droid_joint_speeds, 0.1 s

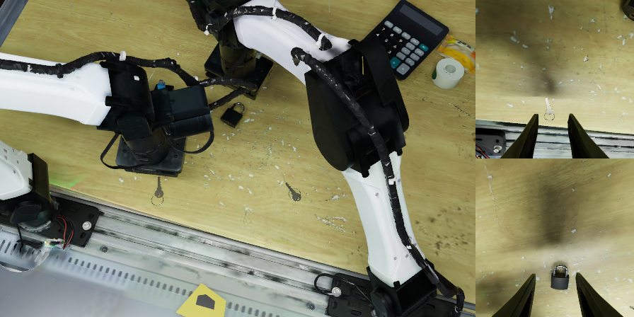R joints 49 128 107 -62 6 63, 313 33 52, 15 2 -99, -23 -97 -6, 53. L joints -62 79 46 -54 -6 -70, 121 119 54, 11 0 -99, 15 -99 1, 37. Camera -207 -111 854, 42 12 -90, 27 -96 0

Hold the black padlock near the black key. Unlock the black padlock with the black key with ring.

[-0.02, 0.03, 0.04, 0.02, -0.06, -0.03, 0.42, 0.07, 0.01, -0.02, 0.02, 0.08, 0.05, 0.60]
